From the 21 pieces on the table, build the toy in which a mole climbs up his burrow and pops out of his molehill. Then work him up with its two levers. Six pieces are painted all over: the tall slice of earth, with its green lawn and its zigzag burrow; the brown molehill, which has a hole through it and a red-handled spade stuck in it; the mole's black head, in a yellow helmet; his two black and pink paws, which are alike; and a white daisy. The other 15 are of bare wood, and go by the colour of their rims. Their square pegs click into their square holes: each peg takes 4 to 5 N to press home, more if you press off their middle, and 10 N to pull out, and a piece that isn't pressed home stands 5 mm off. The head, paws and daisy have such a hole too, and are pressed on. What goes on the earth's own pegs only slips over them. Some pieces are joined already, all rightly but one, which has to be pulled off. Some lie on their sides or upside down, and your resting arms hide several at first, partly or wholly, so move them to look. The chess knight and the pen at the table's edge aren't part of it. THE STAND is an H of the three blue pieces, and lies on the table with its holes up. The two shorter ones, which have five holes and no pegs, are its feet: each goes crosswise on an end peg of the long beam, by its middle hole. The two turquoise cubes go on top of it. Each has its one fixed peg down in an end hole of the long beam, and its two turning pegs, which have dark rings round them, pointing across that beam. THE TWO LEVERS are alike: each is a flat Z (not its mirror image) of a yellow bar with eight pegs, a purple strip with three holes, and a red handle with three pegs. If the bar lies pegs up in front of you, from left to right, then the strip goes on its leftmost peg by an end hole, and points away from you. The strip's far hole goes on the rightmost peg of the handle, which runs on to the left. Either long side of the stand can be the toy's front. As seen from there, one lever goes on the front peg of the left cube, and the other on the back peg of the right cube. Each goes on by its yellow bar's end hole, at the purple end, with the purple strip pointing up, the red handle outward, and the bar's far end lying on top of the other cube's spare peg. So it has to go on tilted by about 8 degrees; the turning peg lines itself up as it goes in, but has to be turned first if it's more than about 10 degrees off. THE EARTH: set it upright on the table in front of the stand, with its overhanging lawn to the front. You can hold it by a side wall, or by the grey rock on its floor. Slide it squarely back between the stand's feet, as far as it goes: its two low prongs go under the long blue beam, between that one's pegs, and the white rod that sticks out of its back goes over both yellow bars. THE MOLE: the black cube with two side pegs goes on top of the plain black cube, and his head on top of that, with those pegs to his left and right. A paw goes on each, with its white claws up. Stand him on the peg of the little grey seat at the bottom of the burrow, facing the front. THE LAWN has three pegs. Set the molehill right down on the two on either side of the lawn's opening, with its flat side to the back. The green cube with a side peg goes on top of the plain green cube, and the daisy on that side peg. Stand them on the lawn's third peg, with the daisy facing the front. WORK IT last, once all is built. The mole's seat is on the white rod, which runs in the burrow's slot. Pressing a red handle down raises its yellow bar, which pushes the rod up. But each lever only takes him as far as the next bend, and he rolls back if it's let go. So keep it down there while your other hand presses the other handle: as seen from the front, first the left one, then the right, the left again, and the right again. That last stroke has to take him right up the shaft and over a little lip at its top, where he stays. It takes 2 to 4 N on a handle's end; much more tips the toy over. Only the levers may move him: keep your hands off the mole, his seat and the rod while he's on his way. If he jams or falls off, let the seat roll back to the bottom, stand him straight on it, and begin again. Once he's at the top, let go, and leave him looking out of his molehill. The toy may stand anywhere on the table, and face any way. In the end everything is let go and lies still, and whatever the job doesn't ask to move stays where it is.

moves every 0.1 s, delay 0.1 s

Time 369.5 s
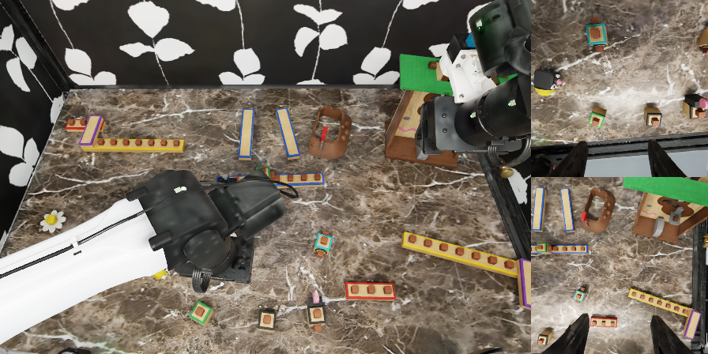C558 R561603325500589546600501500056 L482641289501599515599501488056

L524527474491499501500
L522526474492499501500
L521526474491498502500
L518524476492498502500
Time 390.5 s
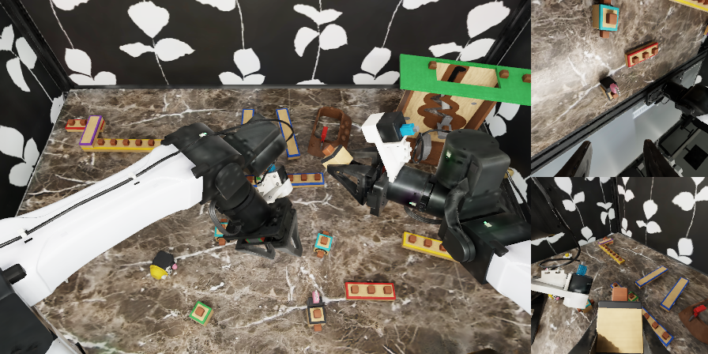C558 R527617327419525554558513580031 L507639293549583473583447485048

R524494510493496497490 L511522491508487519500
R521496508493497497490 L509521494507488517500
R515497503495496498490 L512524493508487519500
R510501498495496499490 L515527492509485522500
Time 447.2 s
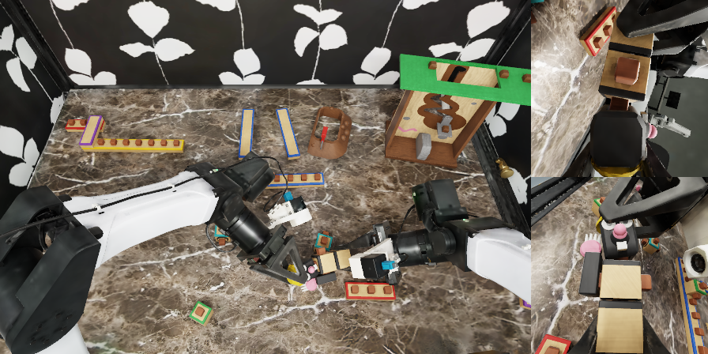C558 R531657298414551504480459589031 L512651286569550447542413474039

R501507488495499498490 L503501519500497498490
R502508487494499498490 L504500519500497497490
R502507487495499498490 L504501520507497499490
R502507488495498498490 L504503521515498502490
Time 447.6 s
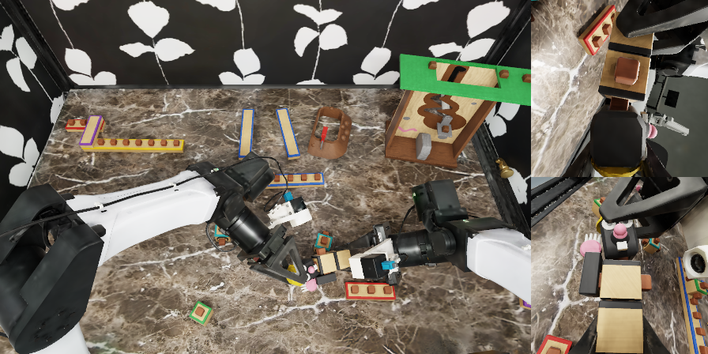C558 R531657298414551504480460590031 L512651286569548446542413475039

R501504489496498499490 L502505520511497502490
R500502490497498500490 L501508519507496503490
R499500491497498501490 L500510517502496503490
R499499491497498501490 L499510517501495503490
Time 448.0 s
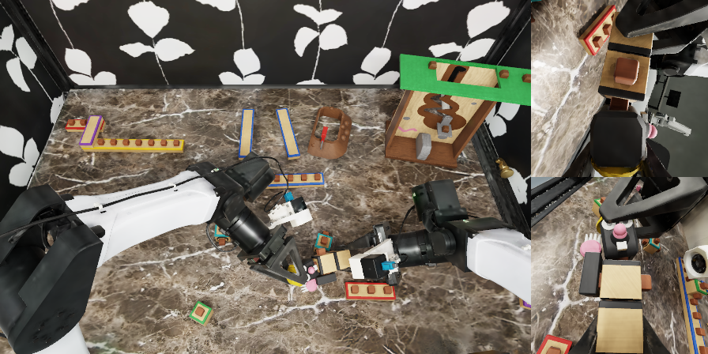C558 R531657298414551504480460589031 L512652286569549447542413474039

R500500494498499501490 L500509514502496503490
R501500496499499500490 L501508512503497503490
R501501497 L501507510503498503490
R501501497 L501507511503498503490
R501501497 L501507511503498503490
R501501497 L501507511503498503490
R501501497 L501507511503498503490
R501501497 L501507511503498503490
R501501497 L501507511503497503490
R501501497 L501507511503497503490
R501501497 L501507511503497503490
R501501497 L501507511503498503490
R501501497 L501507511503498503490
R501501497 L501507511503498503490
R501501497 L501507511503497503490
R501501497 L501507511503497503490
R499499494498499501490 L500506511504501501490
R496497491497498503490 L500505511506504500490
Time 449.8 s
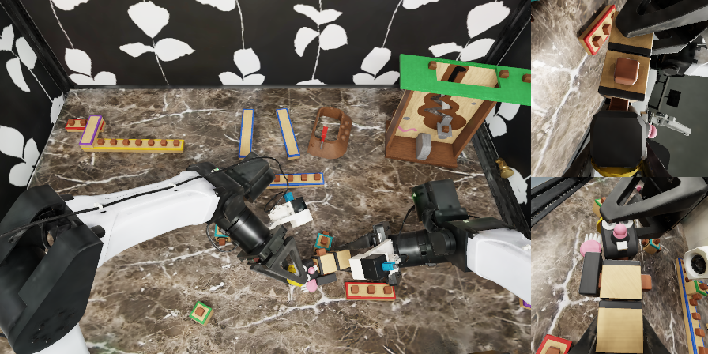C558 R531657298414551504480459589031 L512652286569549446542413474039

R497497492497498503490 L500505511505509497490
R497498494498498502490 L501505511504514495490
R498499496499499501490 L502505510502516493490
R498499497 L503504509502517491490
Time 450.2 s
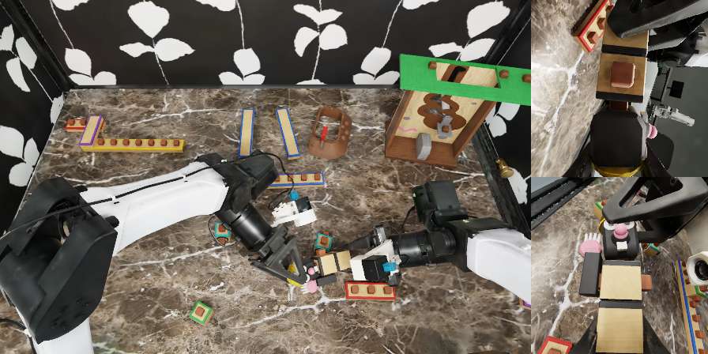C558 R530656297413550503479459589031 L512651286564549440537413469039

R498499498 L503504508502514491490
R498499498 L502503507501511491490
R495496495498498503490 L508502508502506491490
R493494493498497505490 L515500510503502490490
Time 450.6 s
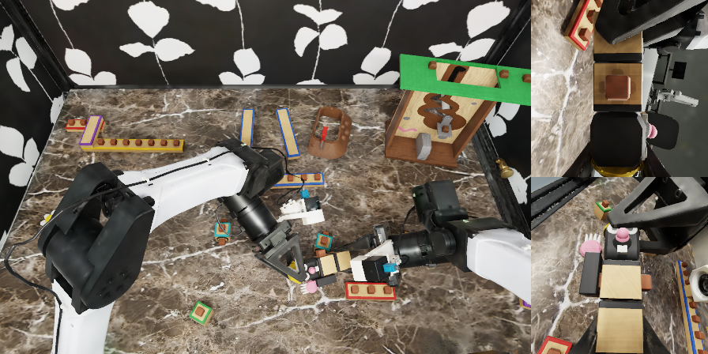C558 R530656297413550503479458589031 L512652288557546432528411463039

R490490490497496507490 L520499513504503486490
R487487486496494509490 L524497517505505482490
R487487487496494509490 L524496516507500484490
R487487487497494509490 L525496514509493486490
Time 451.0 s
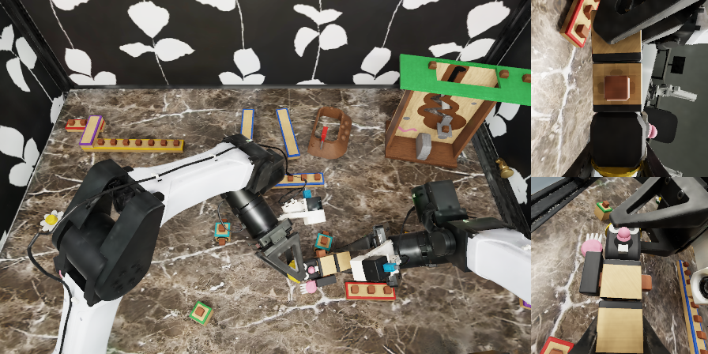C558 R530657297413550502479460589031 L512652288555545429527411464039

R487487488498494509490 L525497514509494485490
R487487488498494509490 L525497517509498484490
R493492494499497506490 L518500516506500488490
R496495497500499503490 L513501512504500491490
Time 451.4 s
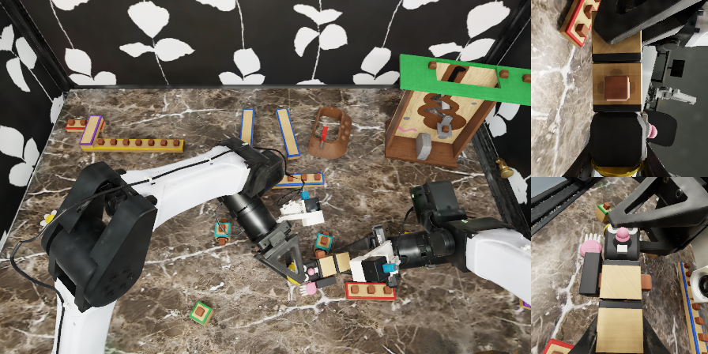C558 R530656296413549501479460589031 L511652287556545431528411465039

R499498500501500501490 L510502509503500493490
R501500502501501500490 L506504508502500495490
R502501504501501499490 L504504506501500497490
R503502504502502498490 L503505505
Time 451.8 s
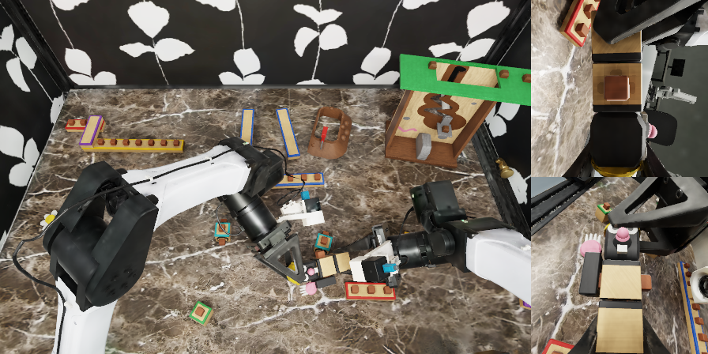C558 R530656296413549502479460589031 L511652287556545431528411464039

R505504506502503497490 L500505504499500500490
R507505508502504496490 L498506502498500501490
R507506508502504496490 L498506502
R505505507502503497490 L499505503499499500490
R504503505502502497490 L501505504499499499490
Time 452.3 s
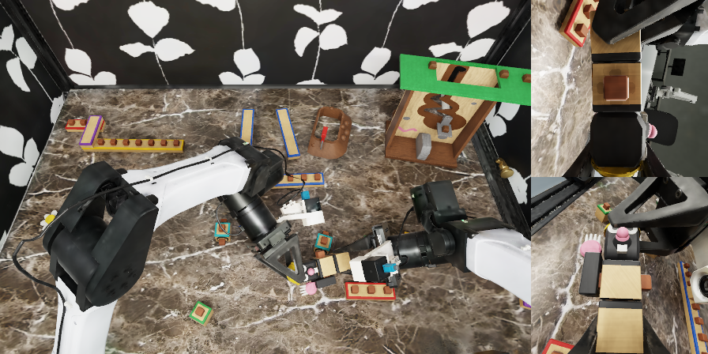C558 R530656296413549502479460589031 L511652287556545431527411464039

R504503505502502497490 L501505504
R504503506502502497490 L501505504
R504503506502502497490 L501505504
R504503506502502497490 L501505504
R504503505502502497490 L501505504
R504503505502502497490 L501505504
R504503505502502497490 L501505504
R504503505502502497490 L501504503
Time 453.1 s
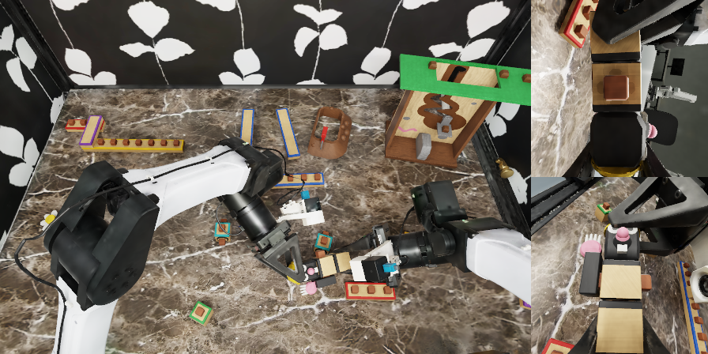C558 R530656296413549502479460589031 L511652287557545431526411464039

R504503505502502497490 L501504503
R503503505502502497490 L501504503
R503503505501502498490 L501504503
R503503504502502498490 L501504503
R503503504501502498490 L500504503
R503503504 L500503502
R502502504 L500503502
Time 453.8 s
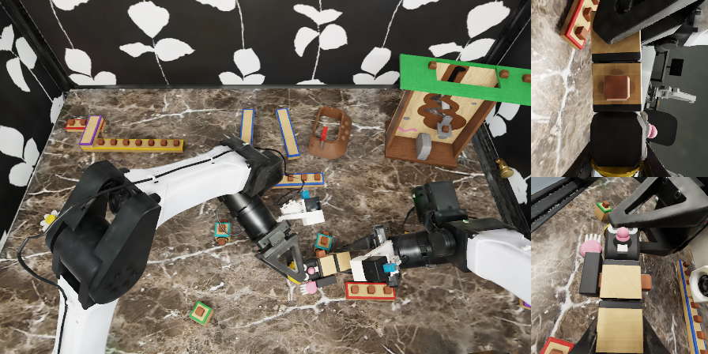C558 R530657297413550502479459589031 L512652287557544431526410464039

R502502504 L500503502
R502502504 L500503502
R502502504 L500503502
R502502504 L500503502
R502502504 L500503502
R502502503 L500502501
R502501502
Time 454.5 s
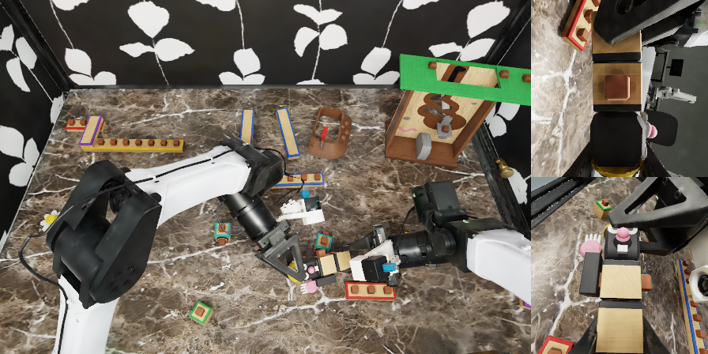C558 R531657297414550503479459589031 L512652288558544431525410464039

R501501502
R501501501
R501501501
R501501501
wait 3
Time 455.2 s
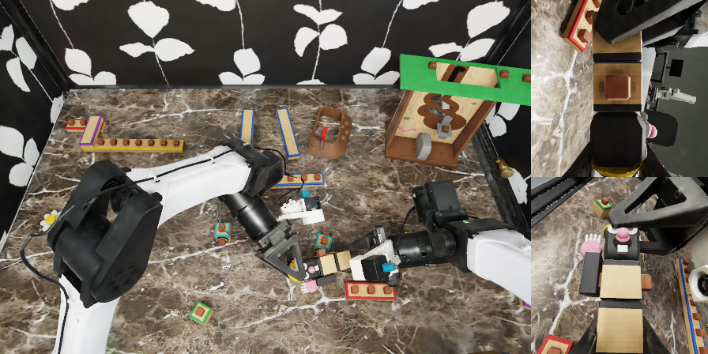C558 R531657297414550504480459589031 L512653288558544431526410464039

L499500500500500501519
L500500500500501501519
L500500500500501501517
R502503501 L498497496
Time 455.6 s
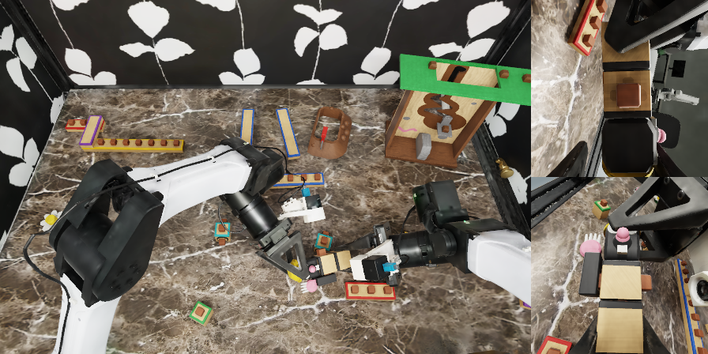C558 R530656297413550504480459589031 L513654290558545432526411463056

R502503501 L492493500
R502503501 L488490505
R501503501 L477485514499501502500
R502503500 L467481520501501502500
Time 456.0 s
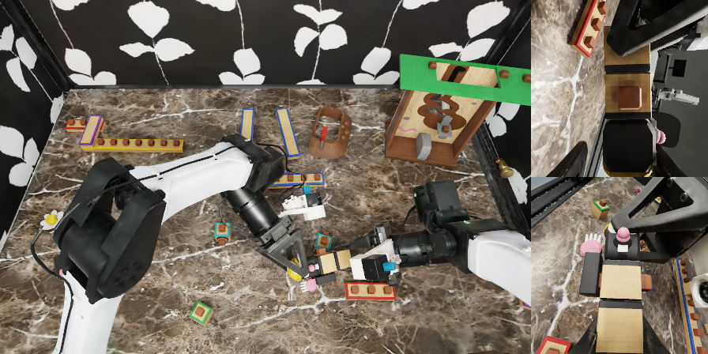C558 R530656298413549504481459589031 L512653291558546432526411462056

R502504500 L469483514
R502504500 L461489502503503504500
R504507503502500495490 L458490487504505506500
R505509504502501493490 L457489480505506506500
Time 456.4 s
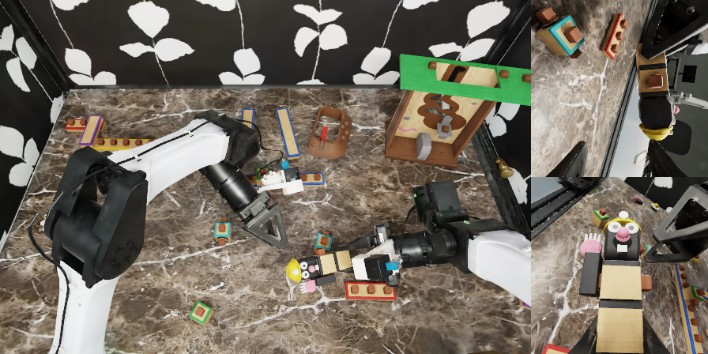C558 R529655297411546502481459589031 L503653303559552438529415456057

R506510505502501493490 L454483480509506505500
R506511505502502493490 L452480485512506504500
R506511506503502492490 L454482485512506504500
R507511506503502492490 L454486484512507506500
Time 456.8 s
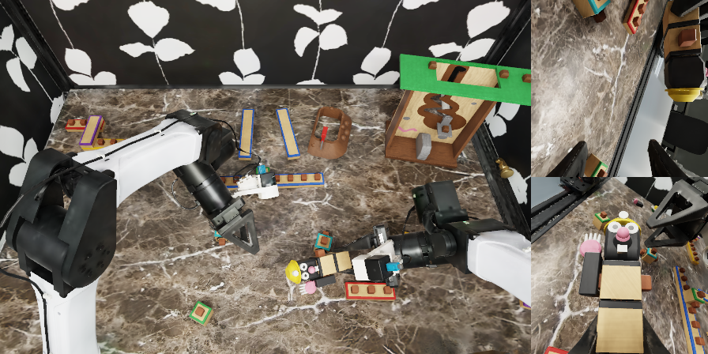C558 R529654296411545501481459589031 L489654302553564444535424446057

R507512506502502492490 L453489483512507507500
R507512506502502492490 L455490482511507507500
R507512507502502492490 L454490483511508508500
R507513507502502492490 L454490483510508508500
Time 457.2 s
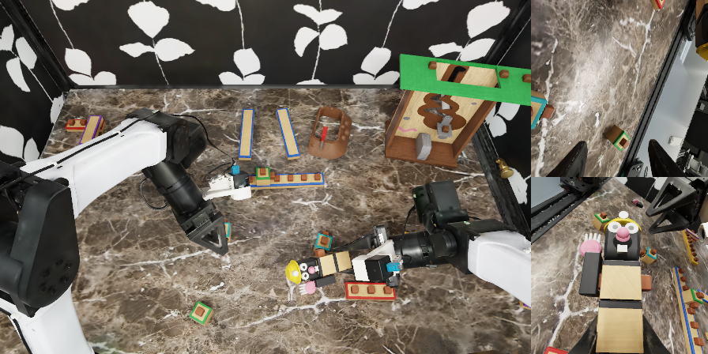C558 R529654296411545502481459589031 L475655303545576453540436434057

R507513506502502492490 L455491482509508508500
R507512506502502492490 L454492482508508509500
R507513507502502492490 L454492481508508510500
R507513506502502492490 L456492481507508510500
